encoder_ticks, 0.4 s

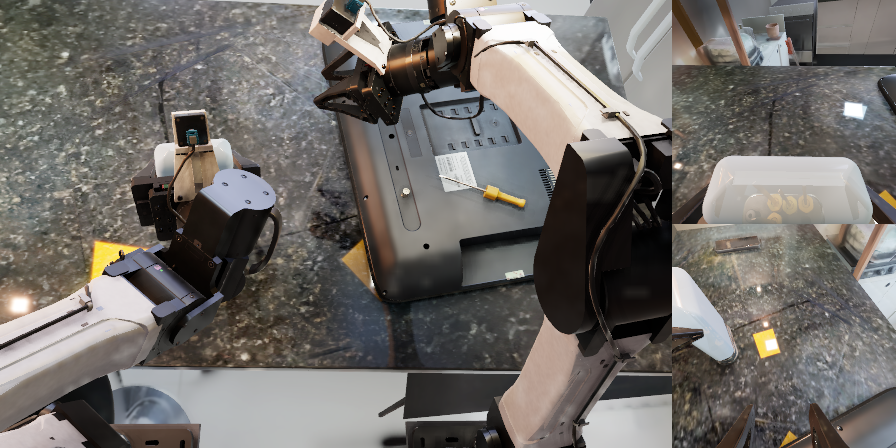R joints 10 111 85 -36 -50 -54, 419 -26 167, 17 80 -57, 97 -22 -2, 42. L joints -39 75 29 9 -49 -21, 323 132 142, 88 26 -39, 22 -97 -14, 89. Camera 3 -6 716, 39 -5 -92, -1 -100 5
2158,3306,3013,1637,1485,1436,42,1607,2901,2374,2154,1491,1805,89

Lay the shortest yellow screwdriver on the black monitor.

2158,3306,3013,1637,1485,1436,43,1643,2861,2340,2172,1534,1805,49
